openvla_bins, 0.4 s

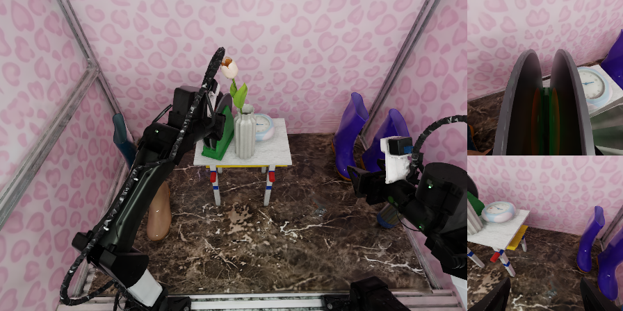R 316 28 587, -20 -48 85, 97 -19 13, 75. L -52 -105 706, 30 -32 90, 94 26 -23, 48. Camera 892, -2 -64 -77

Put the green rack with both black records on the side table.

128 128 128 128 128 128 209 128 133 133 126 127 129 98
